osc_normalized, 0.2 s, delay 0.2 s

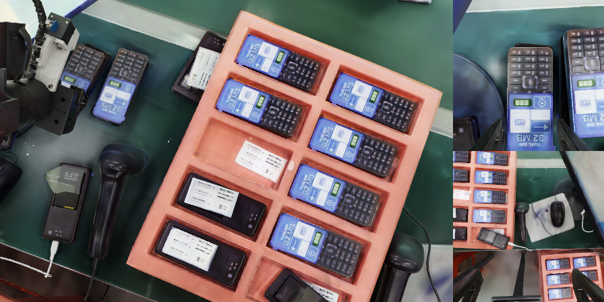R 277 -248 322, 48 -2 -88, -2 -100 1, 93. L 465 295 37, 45 -2 -89, -5 -100 0, 57. Camera 282 -24 815, 23 8 -97, 34 -94 0

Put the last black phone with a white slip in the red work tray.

[0.000, 0.000, 0.000, 0.000, 0.000, 0.000, -1.00, 0.008, -0.017, 0.088, -0.013, 0.006, -0.007, -0.15]
